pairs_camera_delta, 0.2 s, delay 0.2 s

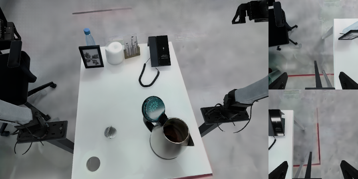R 454 -281 647, -5 2 100, 99 -9 5, 95. L -491 -193 606, -5 6 100, 100 -8 5, 95. Camera 779, 0 -50 -86

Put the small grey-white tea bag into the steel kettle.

L: position x=+22 y=+26 z=+5 rotation rx=-0.6 ry=+3.6 rz=+7.0
